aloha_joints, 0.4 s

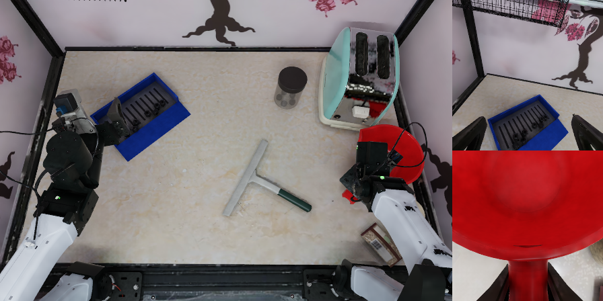R joints -5 73 35 -31 17 40, 250 -377 55, 31 -32 -89, -74 -67 -2, 33. L joints -10 61 37 13 -15 -10, 369 279 267, 98 9 -18, 11 -98 14, 93. Camera -1 -4 875, 40 -1 -92, -1 -100 0
[-0.178, 1.062, 0.640, 0.225, -0.268, -0.182, 1.00, -0.083, 1.274, 0.603, -0.543, 0.293, 0.694, 0.36]

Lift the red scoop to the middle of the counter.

[-0.178, 1.062, 0.640, 0.225, -0.268, -0.182, 1.00, 0.213, 0.841, 0.562, -0.850, 0.404, 0.900, 0.00]
